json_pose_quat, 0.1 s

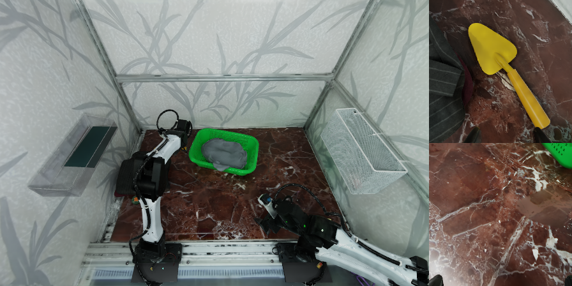R 139 -151 100, 52 47 -72, 69 -72 3, 92. L 500 292 115, 46 42 -78, 81 -56 18, 40. Camera -122 58 885, 64 0 -77, 0 -100 -1
{"right": {"position": [0.139, -0.151, 0.100], "rotation": [0.127, -0.856, -0.353, -0.355], "gripper": 0.092}, "left": {"position": [0.500, 0.292, 0.115], "rotation": [0.072, -0.823, -0.462, -0.322], "gripper": 0.040}}

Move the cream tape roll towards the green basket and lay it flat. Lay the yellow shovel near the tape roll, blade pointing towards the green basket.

{"right": {"position": [0.103, -0.142, 0.103], "rotation": [0.118, -0.861, -0.384, -0.312]}, "left": {"position": [0.507, 0.284, 0.109], "rotation": [0.057, -0.802, -0.531, -0.268]}}
